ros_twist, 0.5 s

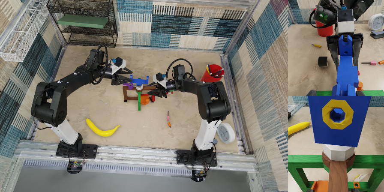R 326 -48 121, -9 96 -27, 100 8 -3, 38. L 341 59 214, 6 -96 -26, -100 -6 -3, 41. Camera -184 -28 946, 49 1 -87, 6 -100 2

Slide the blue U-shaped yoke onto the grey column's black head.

right_twist: {linear: {x: 0.005, y: -0.038, z: 0.011}, angular: {x: 0.02, y: -0.01, z: 0.01}}
right_gripper: {position: 0.039}
left_twist: {linear: {x: -0.004, y: 0.065, z: 0.019}, angular: {x: 0.00, y: 0.01, z: -0.01}}
left_gripper: {position: 0.042}
